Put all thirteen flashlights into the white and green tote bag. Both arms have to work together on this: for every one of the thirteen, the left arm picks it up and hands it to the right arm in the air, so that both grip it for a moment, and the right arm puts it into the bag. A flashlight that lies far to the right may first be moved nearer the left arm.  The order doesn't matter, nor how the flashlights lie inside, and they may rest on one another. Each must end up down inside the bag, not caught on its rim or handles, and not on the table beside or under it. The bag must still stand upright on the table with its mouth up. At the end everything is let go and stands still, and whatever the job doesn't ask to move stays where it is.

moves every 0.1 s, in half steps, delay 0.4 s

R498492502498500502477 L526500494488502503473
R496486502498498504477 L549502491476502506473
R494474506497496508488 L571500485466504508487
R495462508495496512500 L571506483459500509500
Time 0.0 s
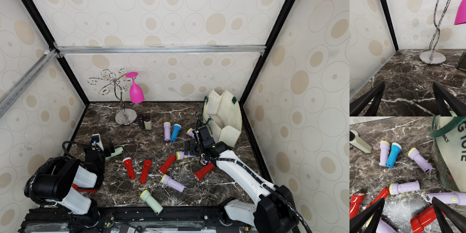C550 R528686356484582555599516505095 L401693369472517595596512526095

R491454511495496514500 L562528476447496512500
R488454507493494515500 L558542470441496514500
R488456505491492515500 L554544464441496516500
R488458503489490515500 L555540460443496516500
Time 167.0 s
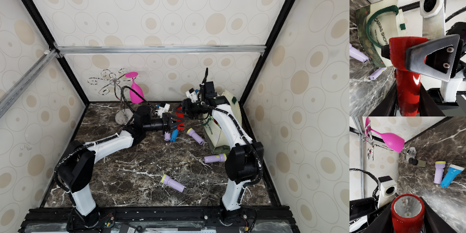C550 R504652386420554525558581511043 L511651369598510519513402485035

hold
hold
hold
hold
hold
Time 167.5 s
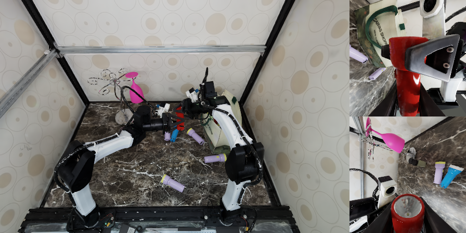C550 R504652386420554526558581512043 L511651369598510518513402485035

L498504502498498500516
L498504502498500500516
L500504500498500500512
hold
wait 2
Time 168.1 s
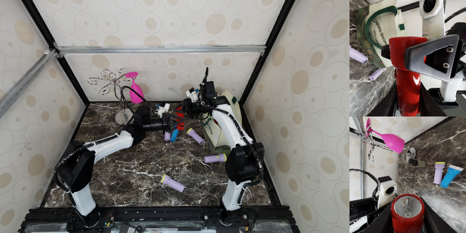C550 R504652386420554526559580511043 L511651369598510519513402484044

R508498501502498498490 L476502494498500500518
R518494503504500494490 L451500489498500502518
R530492506505500488490 L436506478507500510510
R537492507505502484490 L438508468517504519500
R541498509503502480490 L465524458526510528500
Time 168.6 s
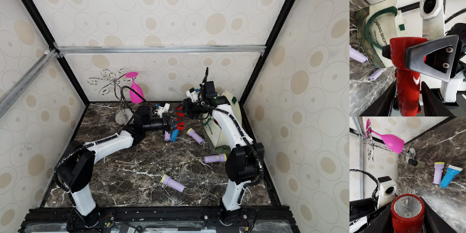C550 R504652386421555527559580511043 L511651369598510519513402485054

R541510507500502478490 L487540455531512536500
R543520509496502478490 L501558458529514542500
R543532511494504476490 L505566460529512544500
R543536513492504476490 L507560459531514544500
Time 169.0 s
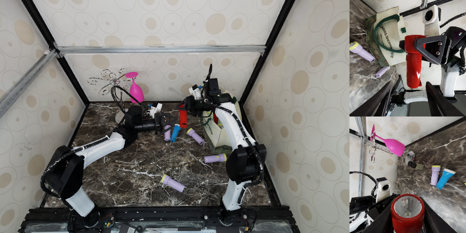C550 R509647387423556531562577515043 L502649367597513522518404480068

R543538513492504476490 L505546464535514544500
R543536515492502476490 L504534466537516542500
R543534515492502476490 L504528468539516541500
R543534515494502476490 L502532468537518542500
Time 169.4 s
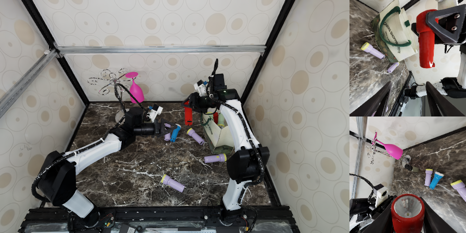C550 R515643388428560536568571517043 L501655361594527520533412465068

R543536511492502476490 L502536466535520542500
R543538511492502476490 L500536468533520542500
R543536515492504476490 L500536466533522542500
R545538515492504476490 L500534468531524542500
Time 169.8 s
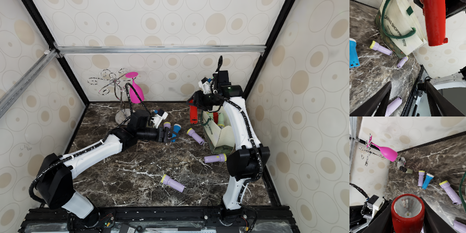C550 R521642390435565539574565517043 L502660355589543518545428448068

R545538515492504476490 L500536468531526542500
R545538515492502476490 L498538468529526542500
R545538515492502476490 L498546468527528542500
R545540515492502476490 L498552468523528545500
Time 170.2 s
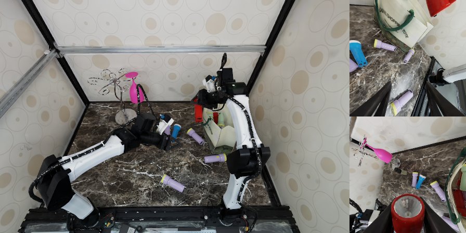C550 R528641392442569543580557517043 L503665349581556517551447432068

R547540513492504476490 L500554470521530545500
R547540515492504476490 L502558470519530545500
R547540515492504476490 L500562468519532547500
R547540517492502476490 L498562466517534547500
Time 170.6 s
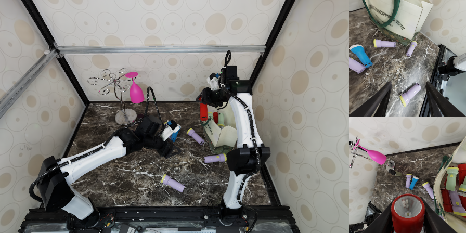C550 R534640394449573547586549516043 L503667343572567517548468418068

R547542517492502476490 L496560466515534545500
R547542517492502476490 L496558466513534545500
R547542517492504476490 L494558466513536545500
R547540517494504476490 L496556464511538545500
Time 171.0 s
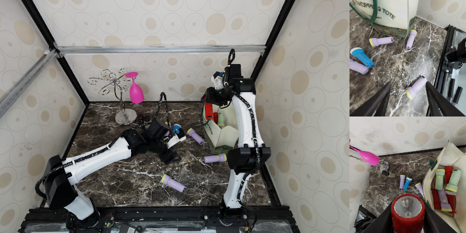C550 R541640395458576550590541515043 L504671338561577515539487409068

R547540519494504478490 L494556464509538545500
R549540519494504478490 L494556464507538546500
R550540521494504478490 L491558463507538546500
R550538523496504476490 L489558461505540546500
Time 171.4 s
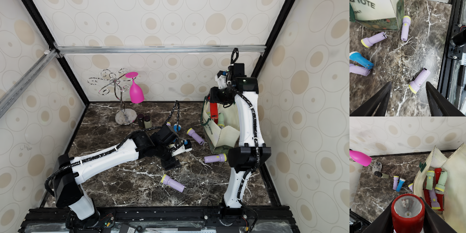C550 R547640396466578553594532514043 L505676333549586513523502403068

R548538525496504476490 L487558461503540546500
R548538527498504476490 L487556461501542546500
R550538527498504476490 L485554461499542546500
R538538523497502482490 L484546471499530538500
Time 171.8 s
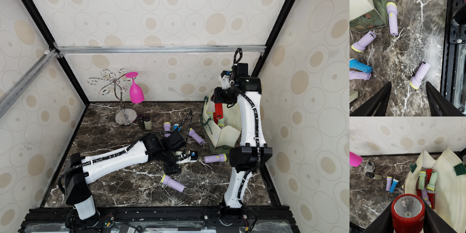C550 R554641397474580555597523512043 L506680327536593511502511401068

R536536522497502484490 L482544471497528536500
R533534520497502484490 L480542473496524534500
R533532518497502484490 L484540473496524532500
R527528514495502488490 L484538477494518528500
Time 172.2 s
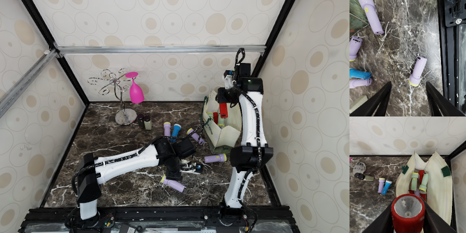C550 R560641399483580557599514510043 L508685322522597509480513403068

R523526514495502488490 L485538479494516526500
R523526514495502488490 L485536481494516526500
R525526514497502488490 L486536477494518526500
R527526516497502488490 L486538475492518529500
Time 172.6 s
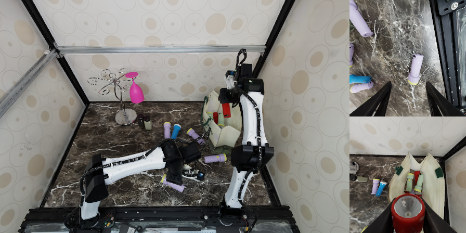C550 R564643400488580558599508509043 L507687319513599508467512406068

R527528516497502488490 L484538475492518529500
R519526513497502490490 L485534481494512524500
R513526511495500492490 L483530485493508521500
R509522507496500494490 L481526489495504516500
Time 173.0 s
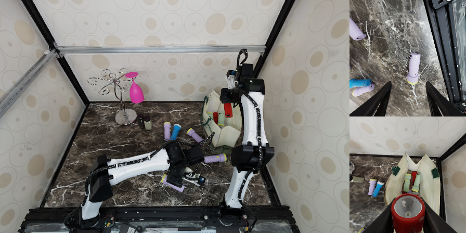C550 R566643401491580559600505509043 L508689318508599507459509409068

R509516507496500494490 L485524491495502514500
R509516507 L485526491495500514500
R509516507 L485526491495500514500
R506516506 L487524491495500512500
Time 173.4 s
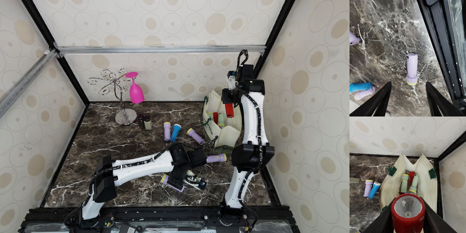C550 R568644402493580559600502508043 L508690316504600506453507412068

R504516506 L491516493497500510500
R502516506 L496506494
R500514506
R500510504
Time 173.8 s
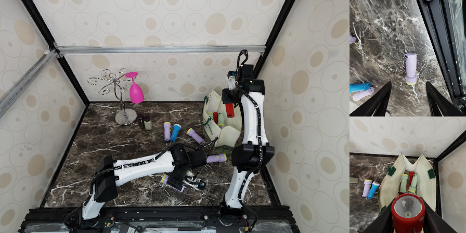C550 R568644402495580559600501508043 L507692316500600505453504412068

hold
R500496498
R500496498
R498496498
